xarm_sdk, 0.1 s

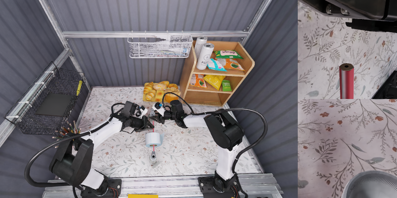R 389 31 79, 28 89 -35, 95 -31 -2, 41. L 276 36 126, 4 -82 -58, -7 -58 81, 7. Camera -60 57 791, 64 -1 -77, -2 -100 -1
right.set_servo_cartesian([389.2, 30.5, 79.0, -176.7, -69.2, 69.1])
right.set_gripper_position(393)
left.set_servo_cartesian([276.3, 36.3, 125.9, 125.3, -4.5, -0.6])
left.set_gripper_position(63)

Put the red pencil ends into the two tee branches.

right.set_servo_cartesian([378.6, 20.3, 89.0, -179.2, -69.5, 72.4])
right.set_gripper_position(0)
left.set_servo_cartesian([276.2, 36.2, 126.0, 125.3, -4.4, -0.6])
left.set_gripper_position(0)
